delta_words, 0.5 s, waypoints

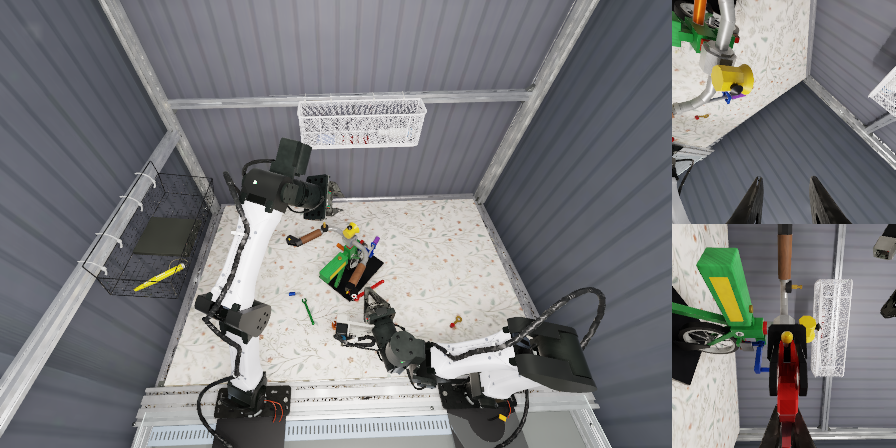R 77 685 332, -29 -2 96, -1 -100 -3, 7. L 3 508 487, 64 65 41, 9 -59 80, 33. Camera 898, -1 77 64, 100 1 0

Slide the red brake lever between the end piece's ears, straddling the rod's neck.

R right 5 near 3 ccw 2 tipright 1 close 7 L tipaway 0 open 1
